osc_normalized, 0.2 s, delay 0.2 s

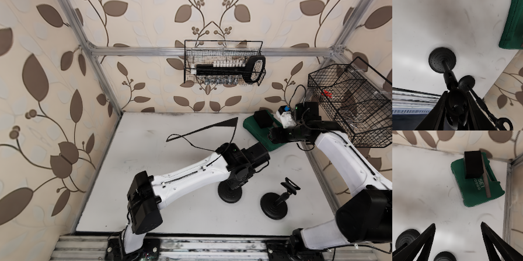R 406 -296 204, 55 10 -83, 17 -98 0, 79. L 220 -98 182, 24 -25 -94, 49 -80 34, 32. Camera -55 62 802, 63 1 -77, 1 -100 0

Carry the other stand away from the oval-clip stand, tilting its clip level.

[0.000, 0.000, 0.000, 0.000, 0.000, 0.000, -0.71, -0.001, 0.001, 0.002, 0.001, 0.006, 0.001, 1.00]
